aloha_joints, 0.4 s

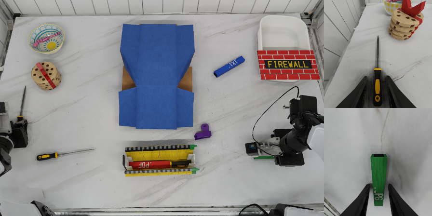R joints -10 82 41 -48 0 -101, 204 -342 15, 0 0 -100, 100 1 0, 41. L joints 40 92 23 25 27 23, 308 460 15, 78 6 -62, 8 -100 0, 41. Camera -7 6 846, 40 0 -91, -1 -100 0
[0.700, 1.604, 0.407, 0.441, 0.474, 0.405, 0.44, -0.175, 1.428, 0.709, -0.846, 0.002, -1.758, 0.44]

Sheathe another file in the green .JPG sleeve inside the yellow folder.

[0.700, 1.604, 0.407, 0.441, 0.474, 0.404, 0.00, -0.176, 1.432, 0.713, -0.854, 0.000, -1.759, 0.00]
